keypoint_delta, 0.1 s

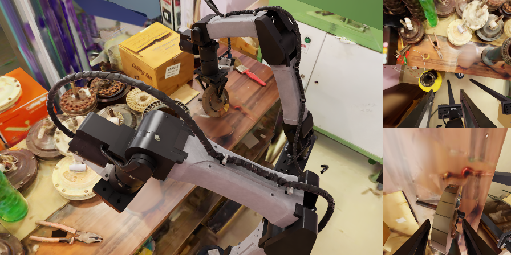R 76 795 851, 14 98 -12, 71 -18 -68, 56. L -146 569 329, -38 89 25, 52 -2 86, 47. Camera 879, 0 76 65, 100 0 0

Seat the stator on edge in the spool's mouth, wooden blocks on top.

R500502500499500496498500496 L500500500500500500500500500
